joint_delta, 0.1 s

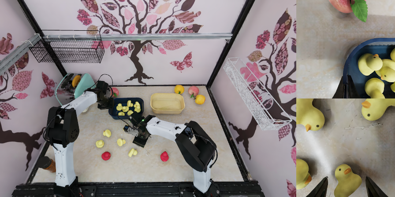R joints 46 110 74 -42 -5 -22, 264 -11 27, 8 19 -98, 93 -36 1, 64. L joints -11 127 102 -44 3 -12, 501 205 51, 34 -10 -93, 2 -99 12, 6. Camera -64 -53 796, 65 -1 -76, -2 -100 0

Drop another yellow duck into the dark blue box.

R500515502509505507499 L500500500500500500494
